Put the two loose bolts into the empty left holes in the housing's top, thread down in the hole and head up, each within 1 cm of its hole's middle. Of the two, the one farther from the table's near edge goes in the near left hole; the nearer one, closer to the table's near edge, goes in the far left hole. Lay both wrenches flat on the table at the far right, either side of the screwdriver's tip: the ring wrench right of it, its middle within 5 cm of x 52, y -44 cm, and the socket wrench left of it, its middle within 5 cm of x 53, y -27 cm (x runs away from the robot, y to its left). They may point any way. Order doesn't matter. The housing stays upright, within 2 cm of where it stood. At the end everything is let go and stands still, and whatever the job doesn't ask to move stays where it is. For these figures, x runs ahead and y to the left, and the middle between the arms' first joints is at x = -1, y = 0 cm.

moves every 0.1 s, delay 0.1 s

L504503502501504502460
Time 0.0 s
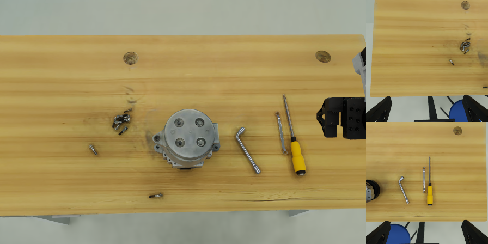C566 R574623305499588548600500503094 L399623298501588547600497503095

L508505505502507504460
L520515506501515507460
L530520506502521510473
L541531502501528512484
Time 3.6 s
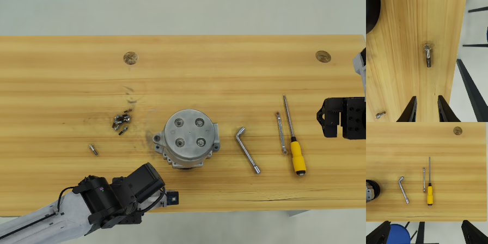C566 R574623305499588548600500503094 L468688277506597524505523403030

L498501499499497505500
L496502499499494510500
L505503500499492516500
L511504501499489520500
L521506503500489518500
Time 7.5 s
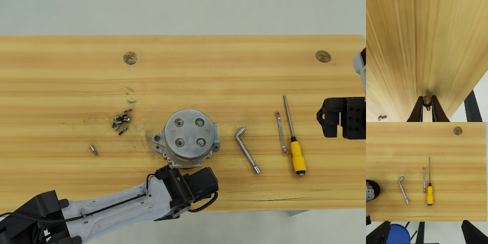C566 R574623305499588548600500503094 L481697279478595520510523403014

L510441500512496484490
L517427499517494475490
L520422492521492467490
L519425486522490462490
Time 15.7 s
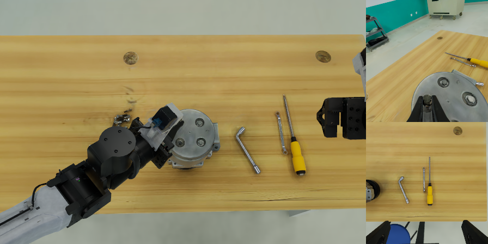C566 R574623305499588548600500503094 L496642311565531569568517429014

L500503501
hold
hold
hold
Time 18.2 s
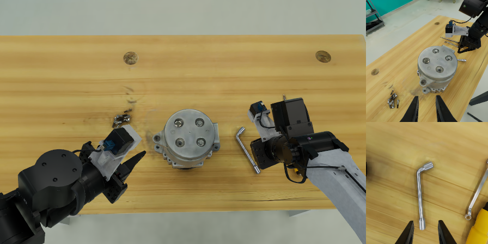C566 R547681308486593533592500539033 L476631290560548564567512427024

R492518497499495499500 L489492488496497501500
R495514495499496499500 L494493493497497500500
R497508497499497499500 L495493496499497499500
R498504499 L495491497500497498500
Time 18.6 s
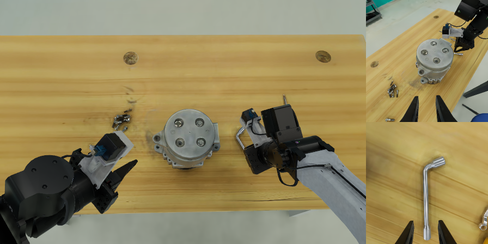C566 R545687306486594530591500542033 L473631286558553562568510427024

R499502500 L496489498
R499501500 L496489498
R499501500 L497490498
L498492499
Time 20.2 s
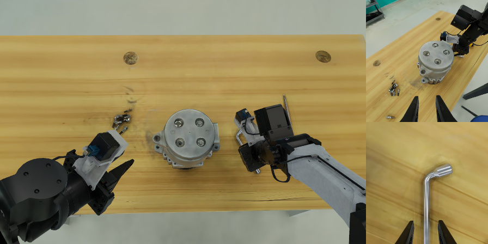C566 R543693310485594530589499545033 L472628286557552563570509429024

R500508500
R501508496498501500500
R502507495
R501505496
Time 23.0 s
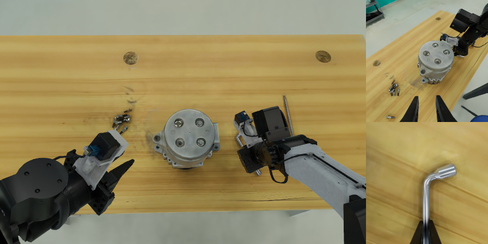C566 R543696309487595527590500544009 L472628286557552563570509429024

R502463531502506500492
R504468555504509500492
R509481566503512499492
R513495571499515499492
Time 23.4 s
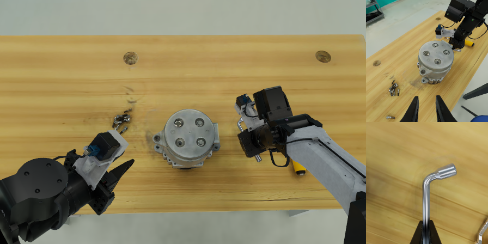C566 R542686319487595528592501540009 L472628286557552563570509429024

R514499570498515498492
R514497572499515499492
R514495571500515499492
R513496567501514499492
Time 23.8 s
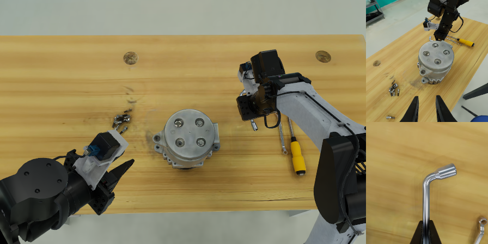C566 R544688343492596528597501526009 L472628286557552563570509429024

R512497563501513499492
R510503551502510499492
R509507542503508499492
R508512525503505499492
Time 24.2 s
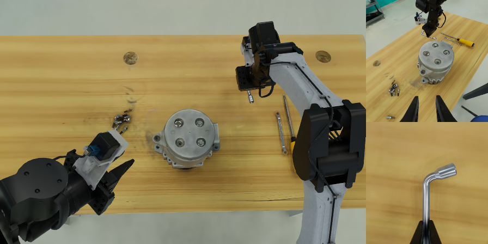C566 R545689364494595532599501515009 L472628286557552563570509429024

R506513517503503499492
R505511511503502499492
R505509510503502499492
R505508507
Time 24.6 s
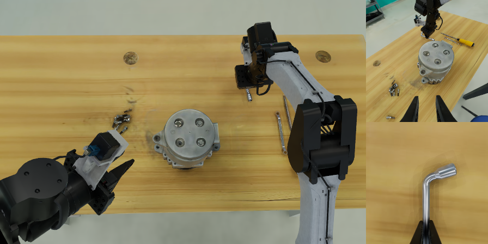C566 R546693367495595531599501513009 L472628286557552563570509429024

R505509504
R505508503
R505505504
R505502506
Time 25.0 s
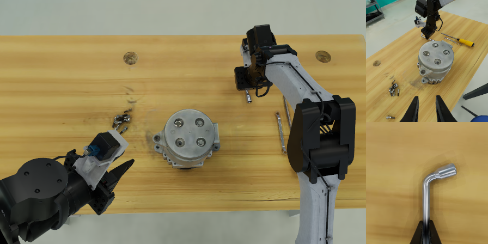C566 R546695367495595531599501512009 L472628286557552563570509429024

R505501506
R505501506
R505501505
R505502505
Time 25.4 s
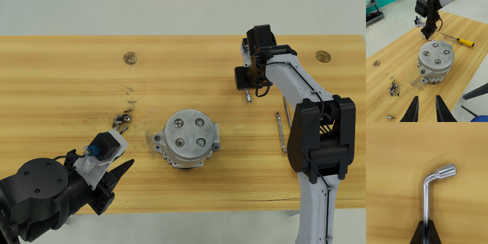C566 R546695367496595532599501512009 L472628286557552563570509429024

R503502503
R501502502
hold
hold
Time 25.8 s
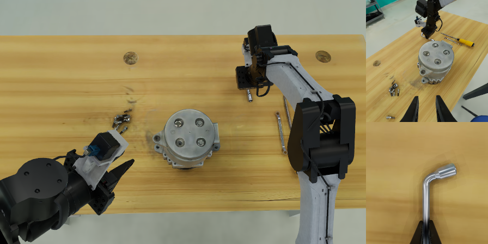C566 R547696368497594533599500511009 L472628286557552563570509429024

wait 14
R500499501499500500524
R500499500499500500524
R500500499499500500519
R500503495
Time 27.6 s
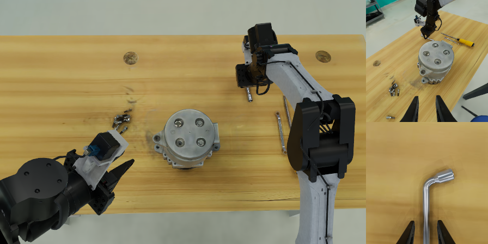C566 R547695370497594535599500511031 L472628286557552563570509429024

R501504494
R501504495
R501501493497500500500
R500497491496499500500
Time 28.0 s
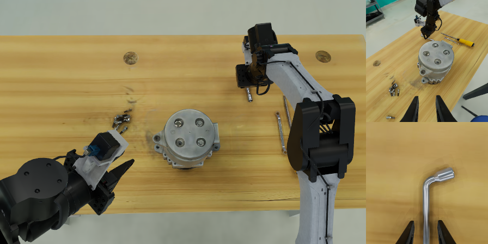C566 R547695369497594533599500511032 L472628286557552563570509429024

R500486492497499500500
R500475494
R501458500503500500500
R503445504507500501500
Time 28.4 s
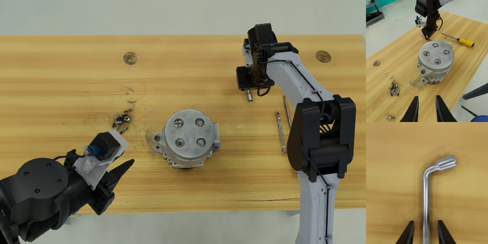C566 R548695366497596528599499511032 L472628286557552563570509429024

R509442496511500501494
R515440489515501501494
R524455470513502501500
R530473459512502501500
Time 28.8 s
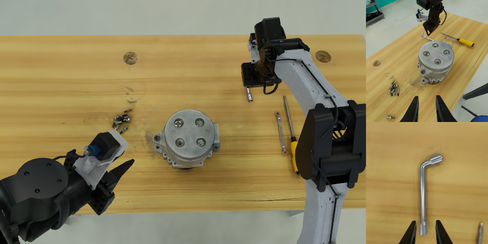C566 R550684362497595532600500509027 L472628286557552563570509429024

R531492450508502500500
R530501448505502500500
R525501456505501500500
R521499462506500500500
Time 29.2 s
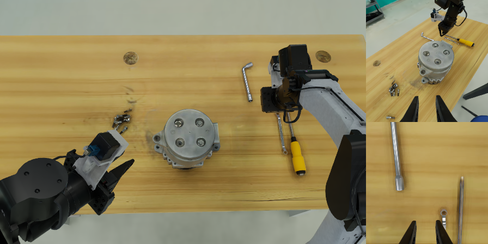C566 R562686341500595531600499504027 L472628286557552563570509429024

R515497471506500500500
R511497477505499500500
R507496487505499500500
R504496491504499500500
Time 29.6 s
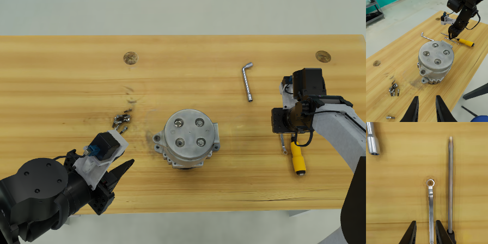C566 R568689329501596530600499501027 L472628286557552563570509429024

R502493497504499500500
R501491501505498501500
R501489503505498500500
R501489503505498500500
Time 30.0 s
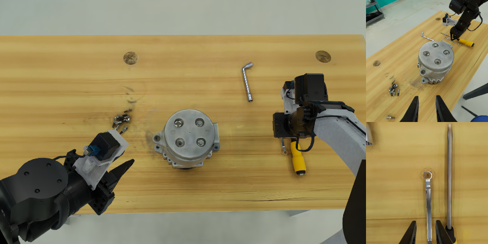C566 R568690327501596529600499501027 L472628286557552563570509429024

R500490503505498500500
R500490503505498500500
R500491502504499500500
R500495502
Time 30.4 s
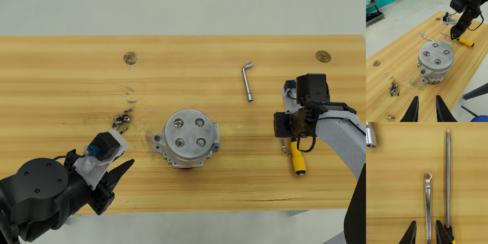C566 R569689327500595532600499502027 L472628286557552563570509429024

hold
hold
hold
hold
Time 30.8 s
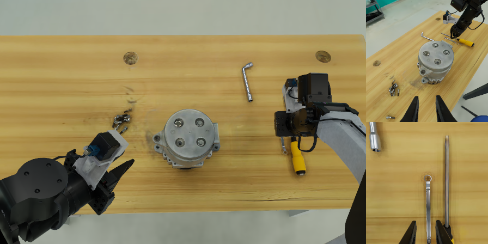C566 R569688328500594533600499502027 L472628286557552563570509429024

hold
R501502504
R502503509501500500500
R503507514
R503511519
R503516519
R502516518
R502514514
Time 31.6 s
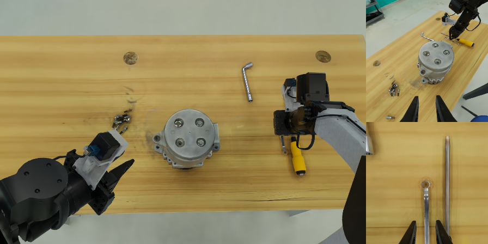C566 R569692330500595533600499502027 L472628286557552563570509429024

R501513510
R501512506
R500513501499500500500
R500513498
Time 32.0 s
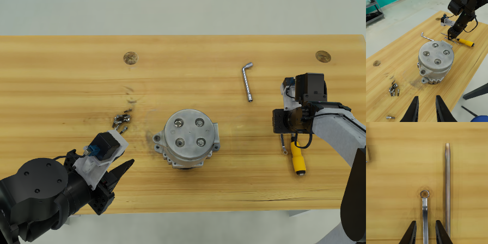C566 R570694333500594535600499502027 L472628286557552563570509429024

R500511498497500501500
R500510498497500501500
R499510498
R499509498
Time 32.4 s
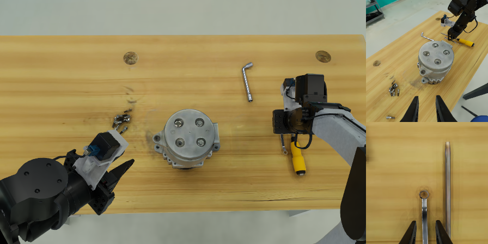C566 R570694333500594535600499502027 L472628286557552563570509429024

R499509498
R499507499
R499504500
hold
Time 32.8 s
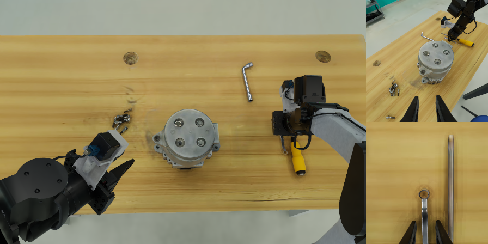C566 R570696332500594533600500502027 L472628286557552563570509429024

hold
R500501501500500500474
R499501501500500500474
R501500501500500499491
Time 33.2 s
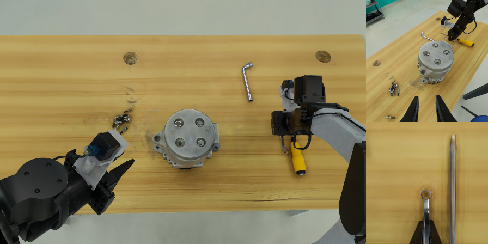C566 R569696332498594533600501503008 L472628286557552563570509429024

R501501500500500499494
R501501500500500499494
R501501500499500499494
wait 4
R501497497498500499494
R500493493496500499494
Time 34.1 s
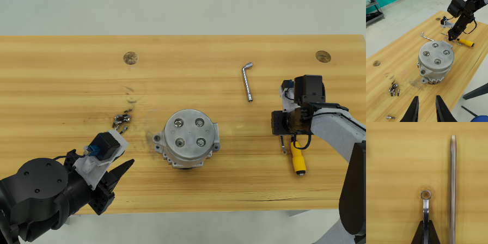C566 R569696332498594533600501503007 L472628286557552563570509429024

R501484491495500500494
R501476491495500500494
R506466505497499500494
R511459518499499500494
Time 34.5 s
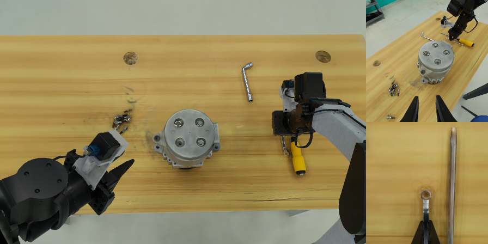C566 R569694330499596527600501503007 L472628286557552563570509429024

R522460538
R530471547499499501494
R535488551497499501494
R536497552496499502494
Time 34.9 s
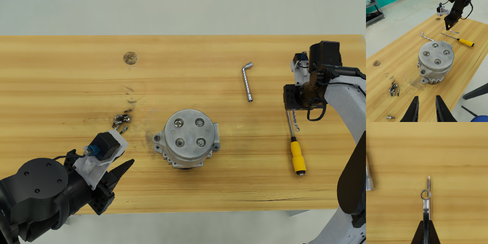C566 R577683347500595531600499503007 L472628286557552563570509429024

R533504551498499502494
R530507551
R524511541501499502494
R519514534503499501494
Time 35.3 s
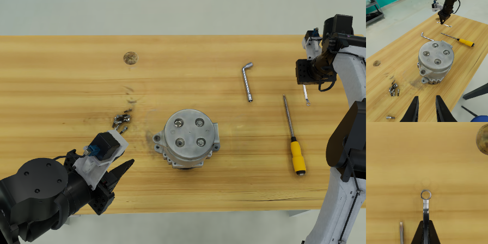C566 R589687368501595531600498502007 L472628286557552563570509429024

R511515518503499501494
R506513513503499501494
R502509508503499501494
R501505507504500501494
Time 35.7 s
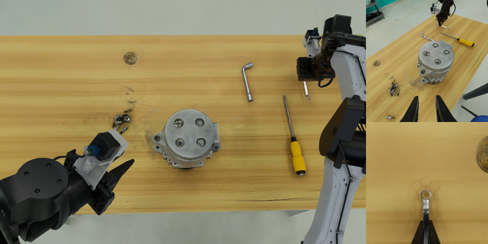C566 R593695374501595530600498502007 L472628286557552563570509429024

R501501505504500502494
R500502502502500502494
hold
R499500498
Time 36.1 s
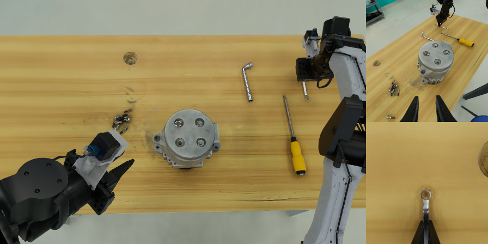C566 R593696375501595532600498502007 L472628286557552563570509429024

R499500498
R499500498
R499500498
R499500498
R499500498
R499500498
R499500498
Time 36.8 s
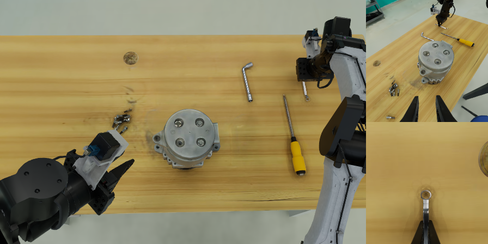C566 R593696375500594533600499502007 L472628286557552563570509429024

R499500498
R499500498
R499500498500500500526 L497509501494497500508
R499500498500500500526 L493517503489493500508
R499500498499500500519 L486533507480484501505
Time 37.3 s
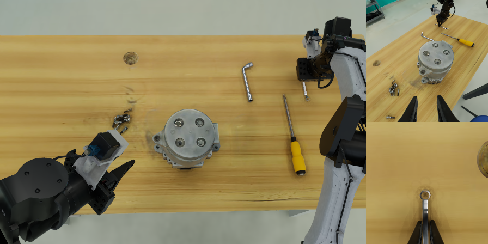C566 R594696376500594534600499502022 L472629286557553563571508430029

R497501496 L479546511472477501500
R496498493497500501500 L470558513465469501500
R495496491495500501500 L464562513462463500500
R495488490495500501500 L462562512462459500500
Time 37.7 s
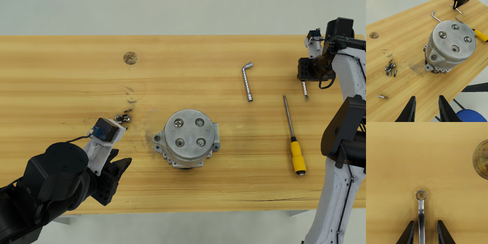C566 R594696376500594534600500502031 L467642291542569559585493447032

R495480487494500501500 L462560511463457500500
R497464493498500500500 L463559511465455500500
R499448502503500499500 L464558512466453501500
R500433503508500498500 L466557511469454502500
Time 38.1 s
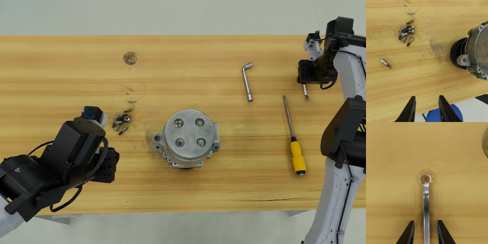C566 R593694371498596526600502502031 L455662298519588543598482493032

R499425498511500497500 L468554510471456503500
R494426479509500497500 L470548505475461504500
R492424466509500497500 L471542502478465504500
R491434463507500498500 L476533498482472504500
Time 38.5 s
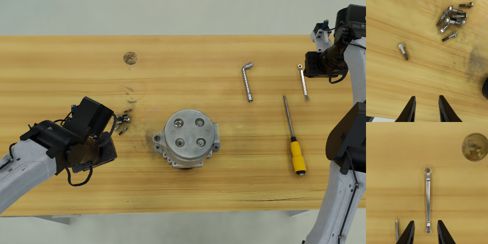C566 R592679366498596528600501502031 L446679304503597523592488538032

R493445467507500498500 L479527495484478505500
R496465479505500498500 L484518492488485504500
R497480485 L487513491490490504500
R500486496503500499500 L489508489492494503500
